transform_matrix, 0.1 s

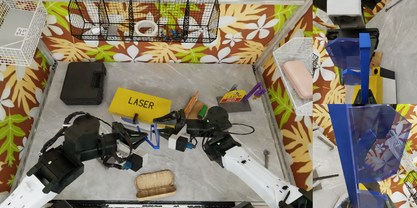R 273 -6 276, 5 100 -2, 66 -2 75, 37. L 232 31 293, 34 -85 -40, -67 8 -74, 7. Camera 66 -2 834, 46 -1 -89, 1 -100 1
right matrix: -0.748 0.662 0.047 0.273 0.046 -0.019 0.999 -0.006 0.662 0.749 -0.016 0.276; gripper: 0.037
left matrix: -0.659 -0.673 0.336 0.232 -0.515 0.078 -0.854 0.031 0.548 -0.736 -0.398 0.293; gripper: 0.007

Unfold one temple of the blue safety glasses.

right matrix: -0.740 0.670 0.061 0.276 0.065 -0.020 0.998 -0.011 0.670 0.742 -0.029 0.274; gripper: 0.026
left matrix: -0.588 -0.652 0.479 0.225 -0.677 0.073 -0.732 0.049 0.442 -0.755 -0.484 0.304; gripper: 0.003
